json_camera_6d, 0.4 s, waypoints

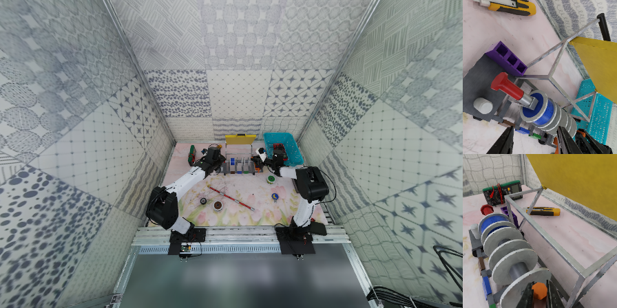R 157 34 943, -82 -22 52, 52 -65 55, 12. L -69 36 870, 25 -15 96, 57 -77 -27, 42. Camera 887, 0 -63 -77
{"right": {"position": [0.157, 0.034, 0.943], "rotation": [-0.221, -0.727, -0.650, 0.522, -0.651, 0.551], "gripper": 0.012}, "left": {"position": [-0.069, 0.036, 0.870], "rotation": [-0.781, -0.616, 0.102, 0.574, -0.772, -0.273], "gripper": 0.042}}

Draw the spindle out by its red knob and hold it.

{"right": {"position": [0.157, 0.015, 0.920], "rotation": [-0.220, -0.719, -0.660, 0.521, -0.658, 0.544], "gripper": 0.002}, "left": {"position": [-0.089, 0.063, 0.896], "rotation": [-0.939, -0.059, 0.338, 0.023, -0.994, -0.111], "gripper": 0.042}}
